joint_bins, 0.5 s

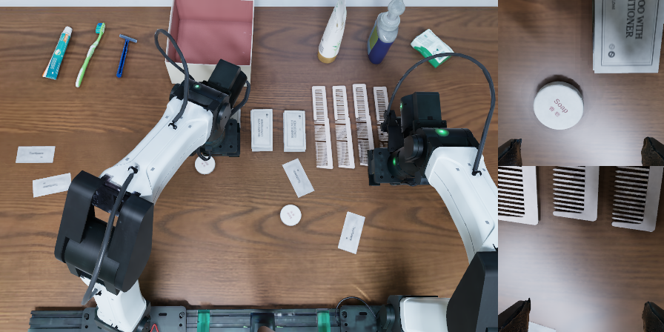R joints 0 88 58 -50 -1 -2, 293 -251 85, 16 0 -99, 2 -100 0, 61. L joints -26 109 83 -58 -4 -25, 346 103 86, 12 4 -99, 1 -100 -4, 64. Camera 30 35 891, 32 -1 -95, 0 -100 1

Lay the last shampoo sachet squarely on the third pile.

128 128 128 128 128 128 170 129 124 123 129 129 129 177
